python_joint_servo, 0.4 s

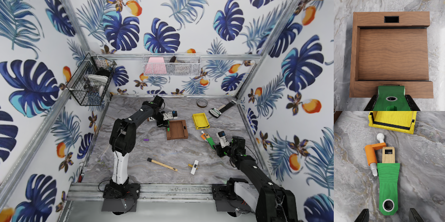R joints -4 56 18 -9 -18 -19, 264 -275 60, 66 25 -71, 36 -93 0, 47. L joints -23 119 98 -51 27 57, 395 53 103, 5 -52 -85, -100 -10 -1, 31. Camera -137 54 907, 63 0 -78, 1 -100 0
right.servo_j([-0.076, 0.980, 0.310, -0.156, -0.306, -0.331])
right.gripper.move(0.047)
left.servo_j([-0.401, 2.074, 1.702, -0.896, 0.473, 1.001])
left.gripper.move(0.031)

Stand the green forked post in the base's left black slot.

right.servo_j([-0.012, 1.269, 0.266, 0.184, -0.264, -0.282])
right.gripper.move(0.048)
left.servo_j([-0.401, 2.072, 1.708, -0.903, 0.469, 1.001])
left.gripper.move(0.045)
